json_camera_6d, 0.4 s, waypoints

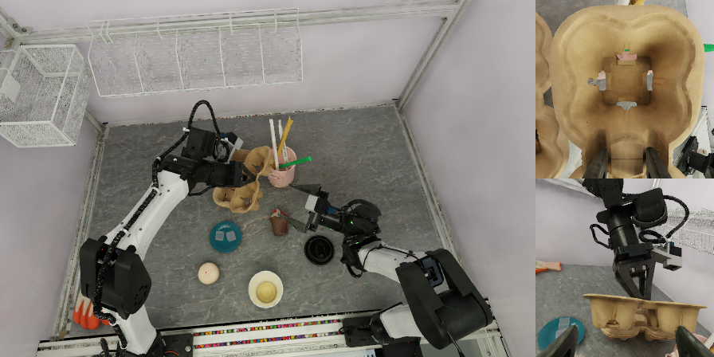R 52 57 732, -93 -35 8, 36 -92 18, 78. L -56 -1 814, 71 12 69, 70 -5 -71, 31. Camera 895, -2 -43 -90
{"right": {"position": [0.052, 0.057, 0.732], "rotation": [-0.010, -0.198, -0.980, 0.359, -0.916, 0.181], "gripper": 0.078}, "left": {"position": [-0.056, -0.001, 0.814], "rotation": [0.049, -0.991, 0.124, 0.704, -0.053, -0.709], "gripper": 0.031}}

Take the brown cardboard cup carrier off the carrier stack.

{"right": {"position": [0.052, 0.057, 0.732], "rotation": [-0.009, -0.197, -0.980, 0.359, -0.916, 0.180], "gripper": 0.078}, "left": {"position": [-0.017, -0.015, 0.764], "rotation": [0.002, -0.993, 0.116, 0.379, -0.106, -0.919], "gripper": 0.027}}
